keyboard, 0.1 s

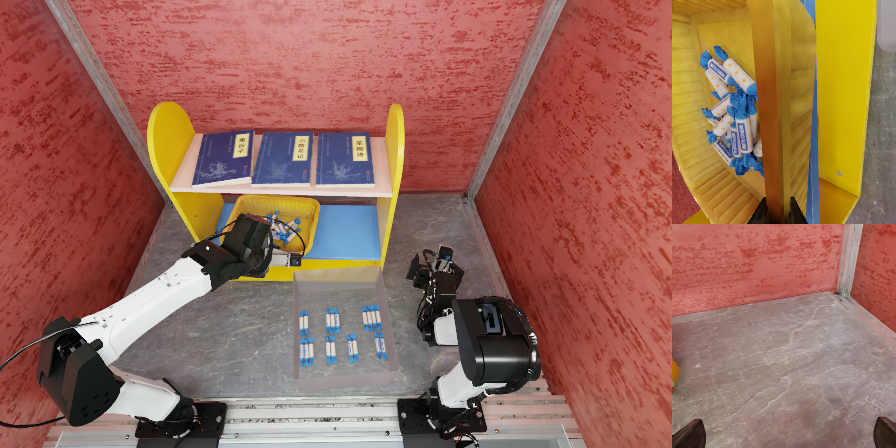R 275 772 494, 20 23 95, 98 5 -22, 93. L -193 679 467, 7 74 67, -10 67 -74, 11. Camera 887, -1 77 63, 100 1 0

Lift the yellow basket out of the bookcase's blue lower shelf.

L> a1 x11
